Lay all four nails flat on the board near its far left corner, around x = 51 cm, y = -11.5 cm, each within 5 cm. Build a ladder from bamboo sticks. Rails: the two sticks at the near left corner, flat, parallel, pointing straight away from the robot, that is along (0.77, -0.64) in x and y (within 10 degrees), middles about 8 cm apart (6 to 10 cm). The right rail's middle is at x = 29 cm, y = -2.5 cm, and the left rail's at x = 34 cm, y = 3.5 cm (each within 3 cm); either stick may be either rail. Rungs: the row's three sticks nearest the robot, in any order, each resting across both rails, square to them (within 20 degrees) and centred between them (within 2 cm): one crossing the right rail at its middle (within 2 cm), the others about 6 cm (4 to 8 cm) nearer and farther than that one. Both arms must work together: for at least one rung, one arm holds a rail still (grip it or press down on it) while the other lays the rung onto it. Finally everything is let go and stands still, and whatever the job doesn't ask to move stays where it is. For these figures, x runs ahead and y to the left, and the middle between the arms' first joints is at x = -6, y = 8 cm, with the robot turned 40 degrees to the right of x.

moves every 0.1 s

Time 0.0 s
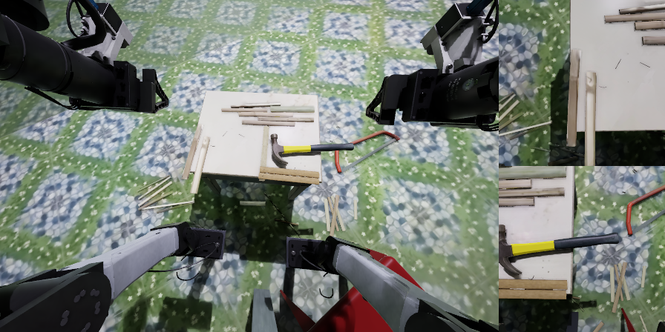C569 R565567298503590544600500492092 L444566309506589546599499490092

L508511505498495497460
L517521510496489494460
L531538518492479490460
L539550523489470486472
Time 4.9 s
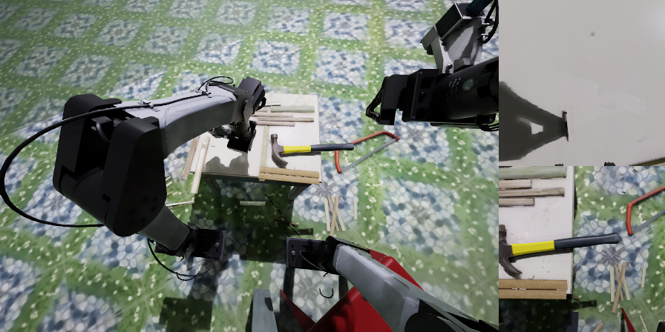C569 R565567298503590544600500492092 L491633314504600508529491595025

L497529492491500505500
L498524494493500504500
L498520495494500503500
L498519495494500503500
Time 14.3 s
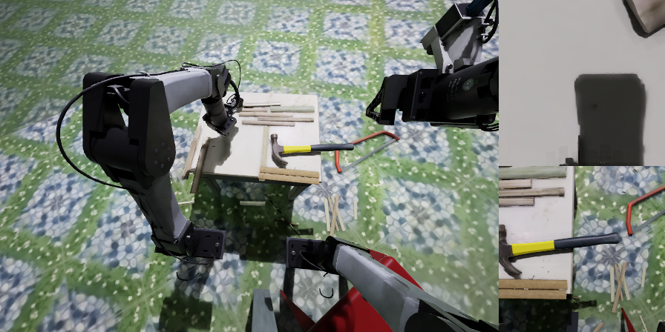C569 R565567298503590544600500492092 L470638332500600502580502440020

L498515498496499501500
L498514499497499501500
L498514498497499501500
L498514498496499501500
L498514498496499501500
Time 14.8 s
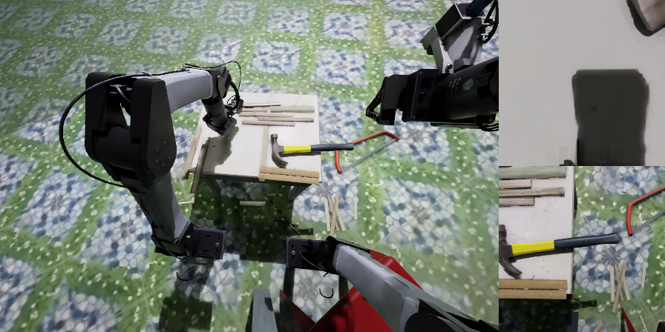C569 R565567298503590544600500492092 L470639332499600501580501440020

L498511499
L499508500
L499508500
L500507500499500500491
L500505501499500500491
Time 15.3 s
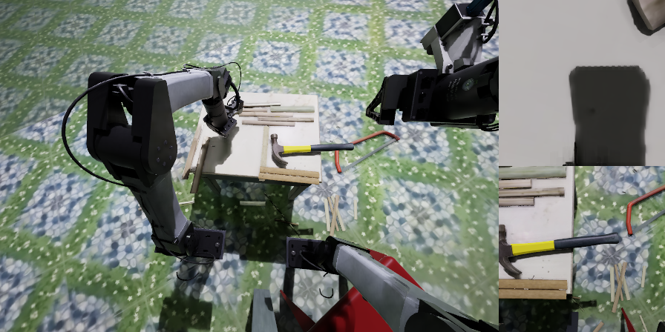C569 R565567298503590544600500492092 L470640332500600500580500440015

L499505500499500501490
L499506500499500501495
L499505501499500500492
L499504501500499500495
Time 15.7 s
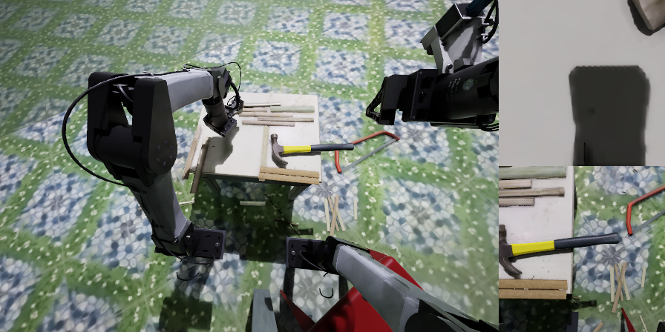C569 R565567298503590544600500492092 L470640332500600500580500440001

L500497503502500500500
L500491505504500500500
L501468510510499498500
L502445515517499496499
L495436545523490495499
L487435572526481493499
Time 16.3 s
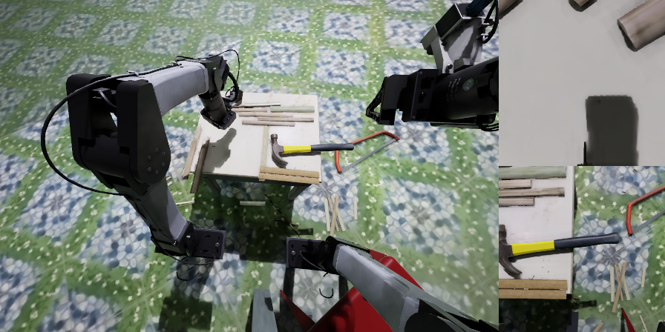C569 R565567298503590544600500492092 L470632335502600509580504441001

L477457588523472493499
L469479588516467492499
L469499575509468492499
L471503568508469491499
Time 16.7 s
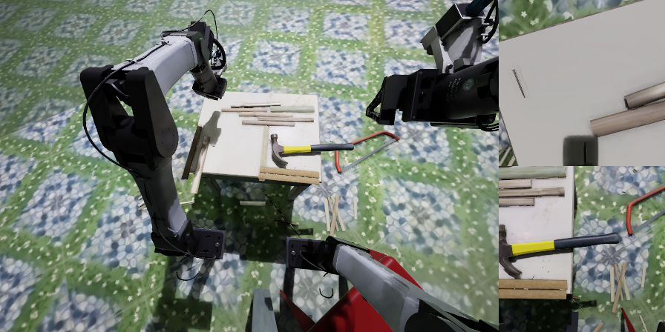C569 R565567298503590544600500492092 L464624363503596529594507466001

L476505555506473492499
L480508546505477493499
L485515528501484496499
L489520514498489497499
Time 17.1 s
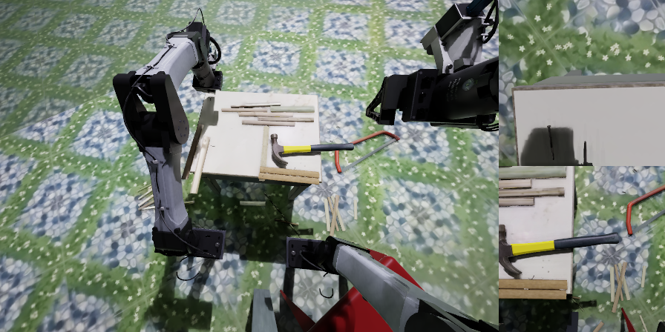C569 R565567298503590544600500492092 L458633378502595530599502488001

L492521502496493499499
L493520497496495499499
L493509498498496500499
L493502500499496500499
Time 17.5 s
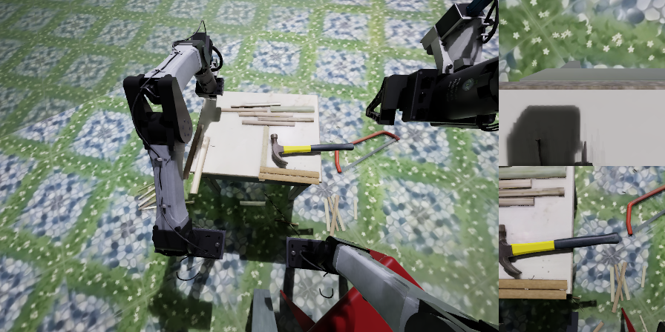C569 R565567298503590544600500492092 L458639377501597526600501491001

L493501500499497500499
L493501500500497500499
L493501501500497500499
L493501500500497500499
L493501500
L493501500
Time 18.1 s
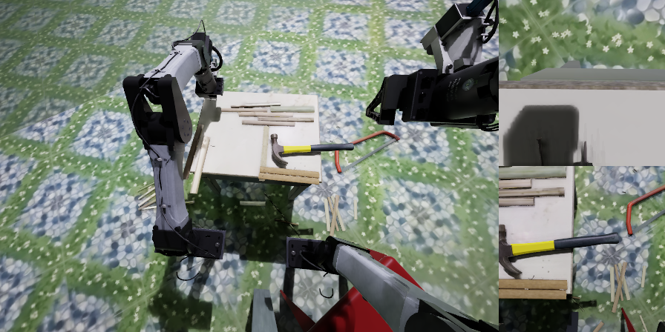C569 R565567298503590544600500492092 L458639377502597526600500492001

L494501500
L495501500
L495501500
R492513501499500501460 L496501500500499500516
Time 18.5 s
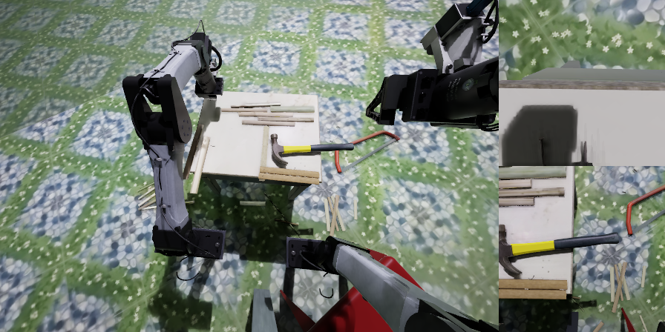C569 R565567298503590544600500492082 L458639377502597526600500493003

R484526503498500502460 L496500500500499500516
R470547504496500503460 L496472504506499500512
R461558504496502504466 L500443507512500500500
R457565503495504504477 L504430491513488495508
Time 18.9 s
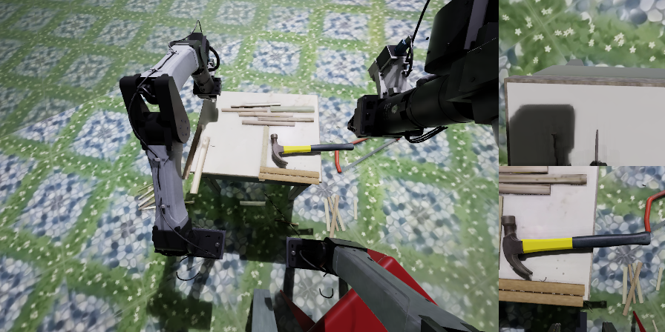C569 R554584301498591540600504498023 L456638376502597526600500495018

R458567502494506504493 L506418476514476491508
R460569501493507504500 L508430458510463486500
R462570501492507504500 L510452449505455483500
R469574495486507502500 L512476440499450481500
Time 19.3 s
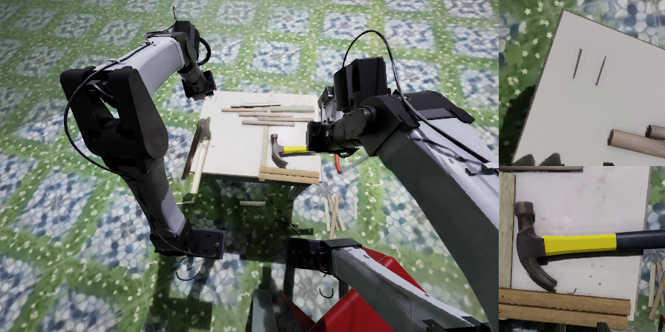C569 R539607303493594534600508497020 L455623361502595531595488530024

R475577488481507500500 L513489437496448481500
R488561484480506498500 L516489437497447482500
R497545484482505496500 L516484440499446483500
R501522491490504497500 L515486442498446485500
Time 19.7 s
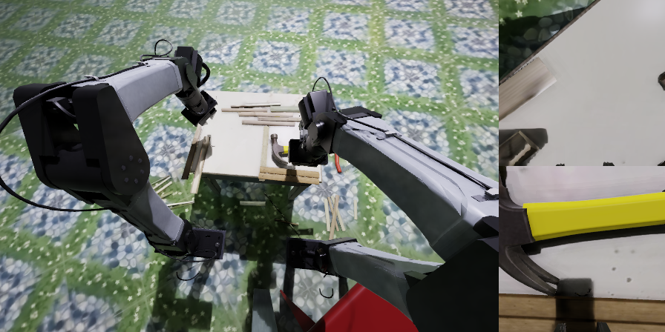C569 R534626299495599515600506493020 L457626339502598522568483571024

R501510494495503497500 L513492443497446486500
R501503496498502498500 L511503459495459491500
R502503497 L509510475495473495500
R502503497 L508504491498486498500
